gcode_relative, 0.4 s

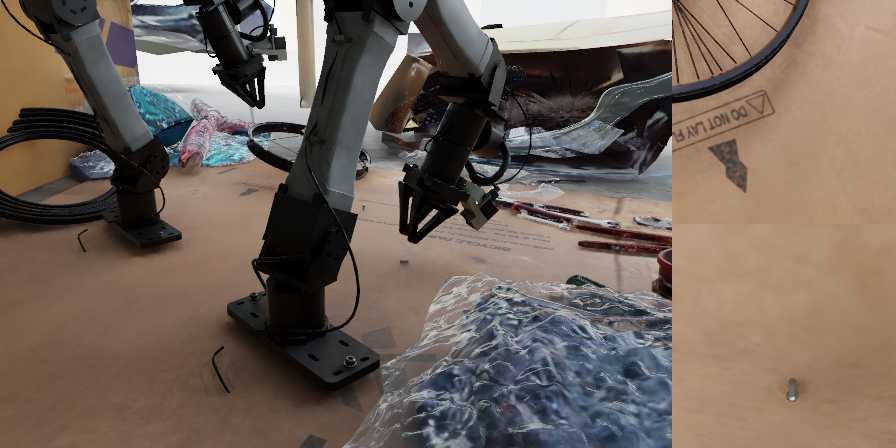R 266 -155 50, -37 18 -91, -40 -92 -1, 30. L 274 274 202, 46 0 -89, -1 -100 0, 25. Camera -290 -638 321, 61 72 -34, 76 -65 0

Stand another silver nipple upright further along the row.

T1 G91 G1 X0.0 Y0.4 Z-0.3 A0.0 B0.1 C0.4 S29.3
T2 G91 G1 X0.1 Y-0.2 Z-10.0 A0.0 B0.5 C0.1 S26.3
